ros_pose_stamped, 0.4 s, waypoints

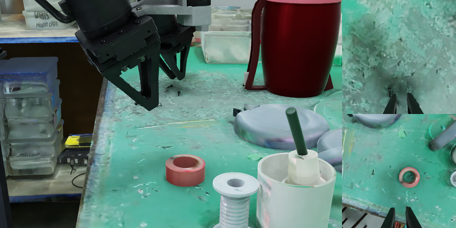R 408 -241 102, 39 15 -91, 34 -94 -1, 16. L 460 106 35, 27 17 -95, 69 -72 7, 16. Camera 420 -713 256, 3 94 -35, 100 -4 -1
right_pose: {position: {x: 0.4082, y: -0.2407, z: 0.1019}, orientation: {x: -0.962, y: -0.168, z: -0.210, w: 0.039}}
right_gripper: {position: 0.0160}
left_pose: {position: {x: 0.4597, y: 0.1062, z: 0.0350}, orientation: {x: -0.913, y: -0.375, z: -0.160, w: 0.026}}
left_gripper: {position: 0.0161}

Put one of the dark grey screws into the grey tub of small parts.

right_pose: {position: {x: 0.4083, y: -0.2407, z: 0.1021}, orientation: {x: -0.962, y: -0.168, z: -0.211, w: 0.039}}
right_gripper: {position: 0.0164}
left_pose: {position: {x: 0.4528, y: 0.1147, z: 0.0304}, orientation: {x: -0.914, y: -0.374, z: -0.150, w: 0.049}}
